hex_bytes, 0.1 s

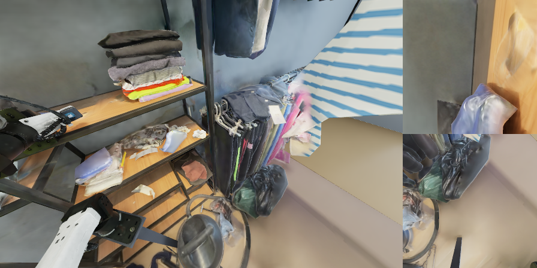R 517 169 170, 10 88 46, 98 -1 -21, 94. L -475 139 266, -51 13 85, 13 99 -7, 28. Camera 768, -7 67 74, 99 11 0

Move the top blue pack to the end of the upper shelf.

800800800800800800000800800800800800800C23
